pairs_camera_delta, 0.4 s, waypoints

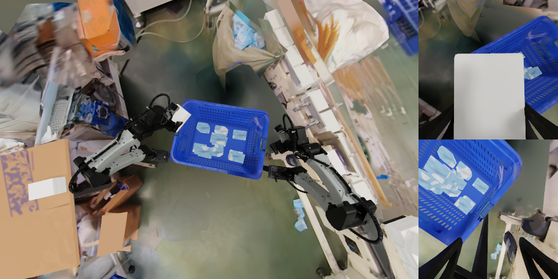R 413 16 813, -6 -12 99, 88 -48 0, 93. L -195 -122 789, 43 -33 84, 76 64 -14, 83. Camera 1753, -7 -12 -99

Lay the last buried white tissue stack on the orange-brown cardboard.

R: position x=+0 y=+0 z=+0 grip=+1 | L: position x=-127 y=-42 z=-49 rotation rx=-4.7 ry=-4.9 rz=-24.6 grip=-33
